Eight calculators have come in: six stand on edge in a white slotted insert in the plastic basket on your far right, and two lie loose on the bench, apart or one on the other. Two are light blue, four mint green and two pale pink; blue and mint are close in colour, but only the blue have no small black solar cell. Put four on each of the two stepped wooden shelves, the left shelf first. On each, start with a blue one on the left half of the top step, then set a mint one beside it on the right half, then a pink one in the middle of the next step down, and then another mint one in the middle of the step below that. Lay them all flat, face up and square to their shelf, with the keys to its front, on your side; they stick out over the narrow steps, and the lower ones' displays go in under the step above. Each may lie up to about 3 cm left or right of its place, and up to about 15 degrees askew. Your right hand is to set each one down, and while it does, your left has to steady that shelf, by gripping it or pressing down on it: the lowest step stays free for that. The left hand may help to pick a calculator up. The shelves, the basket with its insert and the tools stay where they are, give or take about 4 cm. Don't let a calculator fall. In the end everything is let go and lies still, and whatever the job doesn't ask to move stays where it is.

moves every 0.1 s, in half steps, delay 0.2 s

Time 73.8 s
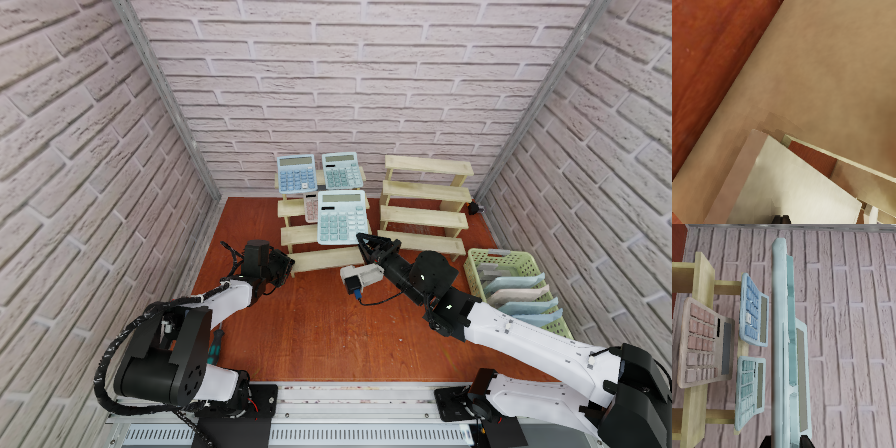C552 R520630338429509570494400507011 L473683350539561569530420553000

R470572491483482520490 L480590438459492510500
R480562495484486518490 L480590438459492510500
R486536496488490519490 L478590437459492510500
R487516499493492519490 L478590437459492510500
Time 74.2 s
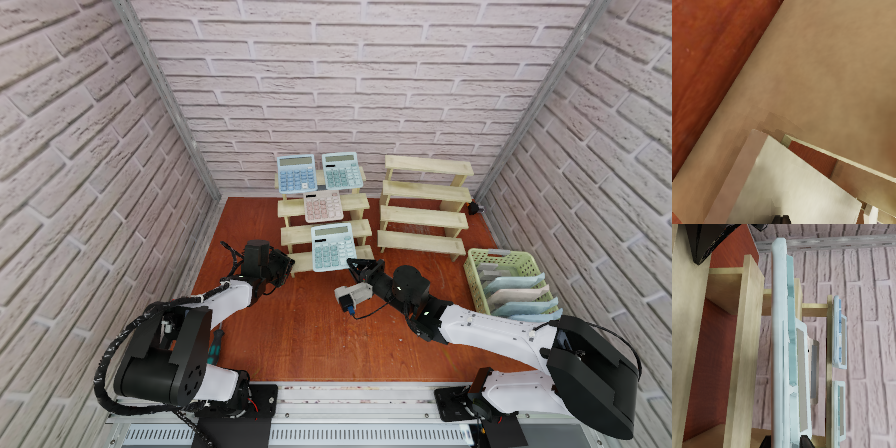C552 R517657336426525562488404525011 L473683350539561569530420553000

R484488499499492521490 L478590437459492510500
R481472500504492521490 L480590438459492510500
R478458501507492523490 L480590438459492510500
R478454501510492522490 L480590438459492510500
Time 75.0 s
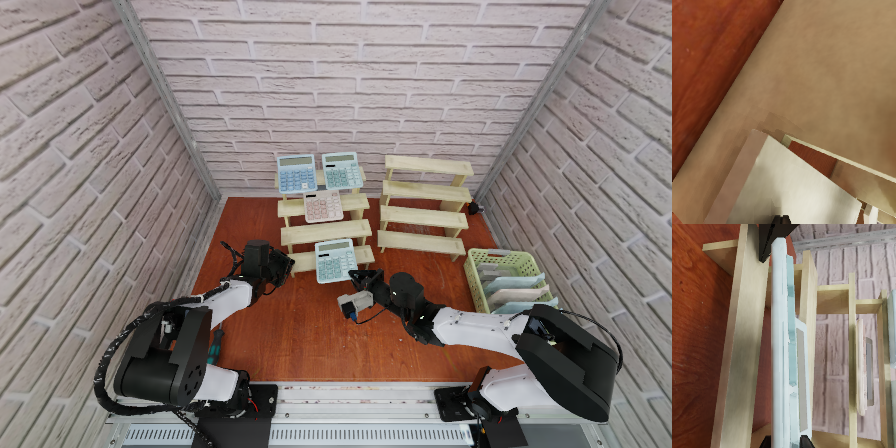C552 R519666335427531560487406532011 L473683350539561569530420553000

R477454502509494520490 L480590438459492510500
R482458503508494517490 L480590438459492510500
R486464503507496511490 L480590438459492510500
R491472504506498509490 L478590437459492510500
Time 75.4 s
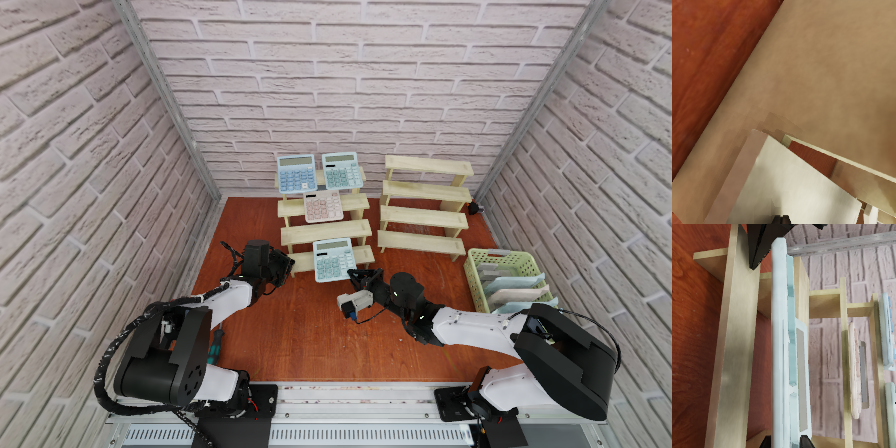C552 R517664335424527559491405531011 L473683350539561569530420553000

R492480505504500505490 L480590438459492510500
R498490503 L480590438459492510500
L480590438459492510500
R502504501 L478590437459492510500
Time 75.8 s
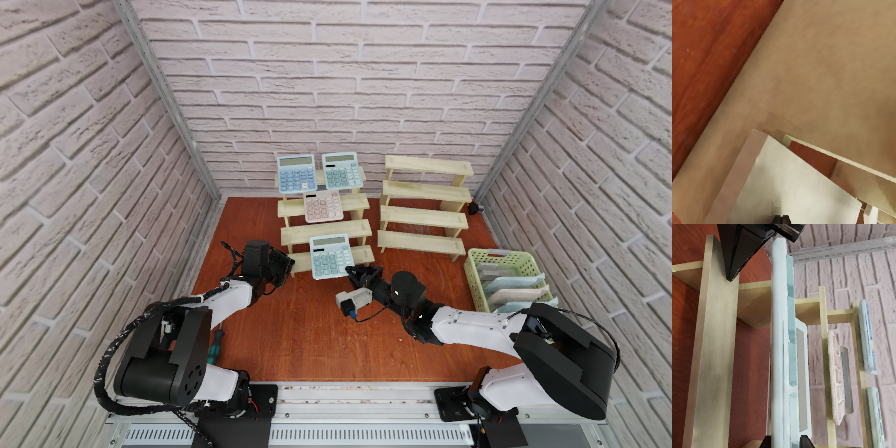C552 R516660336422522559495404528011 L473683350539561569530420553000

R500504500 L478590437459492510500
R502504501 L480590438459492510500
R502504501 L480590438459492510500
R502504501 L478590437459492510500
R502504501 L478590437459492510500
R502504501 L480590438459492510500
R502504501 L480590438459492510500
R501504498 L478590437459492510500
L478590437459492510500
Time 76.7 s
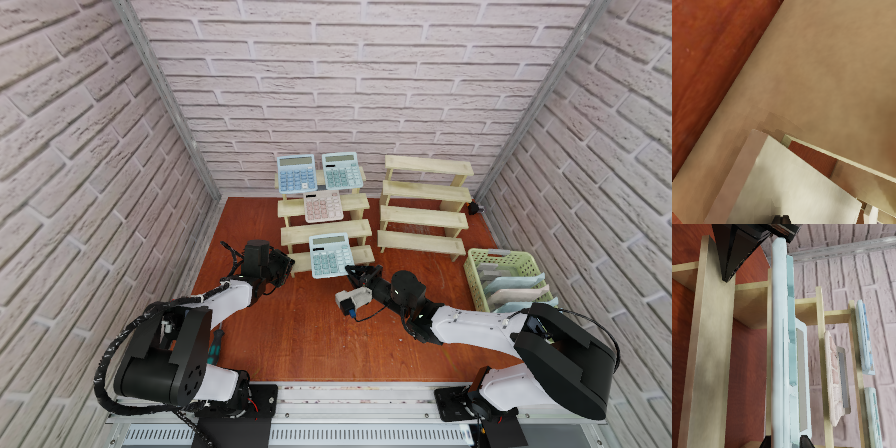C552 R516660336422522559495404529011 L473683350539561569530420553000

L480590438459492510500
L480590438459492510500
L478590437459492510500
L480590438459492510500
R498500508503498499490 L480590438459492510500
R493500515506498501490 L480590438459492510500
R487504537509496501490 L478590437459492510500
R481506557512496503490 L480590438459492510500
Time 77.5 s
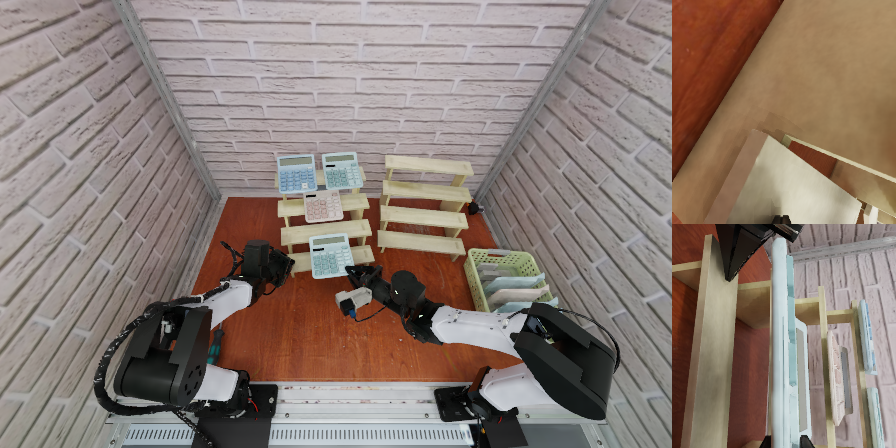C552 R516661336423523559494404529011 L473683350539561569530420553000

R480502575517496506490 L478590437459492510500
R478498581521496508490 L480590438459492510500
R480496575522494506490 L480590438459492510500
R481494568524494507490 L480590438459492510500
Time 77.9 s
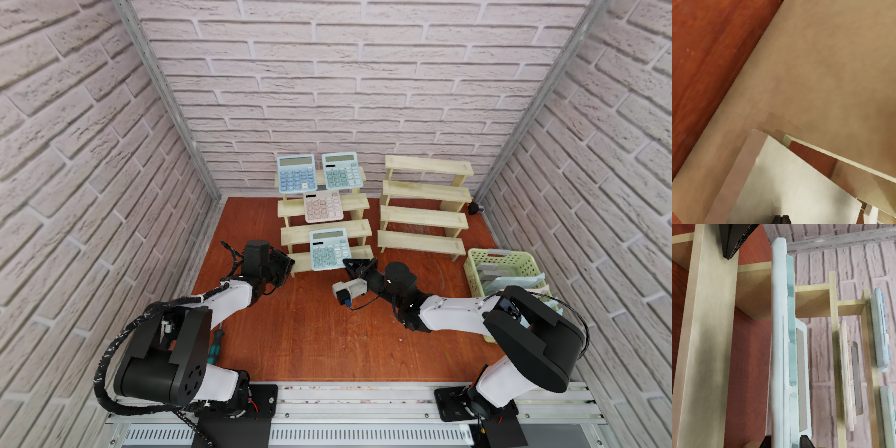C552 R514666348424522561494404527011 L473683350539561569530420553000

R487502563521496504490 L480590438459492510500
R487502555521494504490 L478590437459492510500
R488498546521494504490 L478590437459492510500
R491496541523494505490 L480590438459492510500
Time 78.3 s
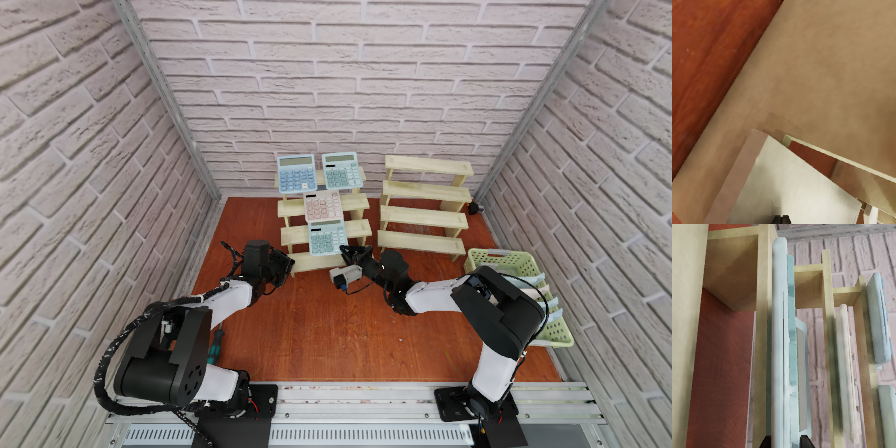C552 R512667360424515563496402518011 L473683350539561569530420553000

R493498526525496506490 L480590438459492510500
R495500516525496506490 L478590437459492510500
R496504502523496505490 L480590438459492510500
R497506498520496503490 L480590438459492510500
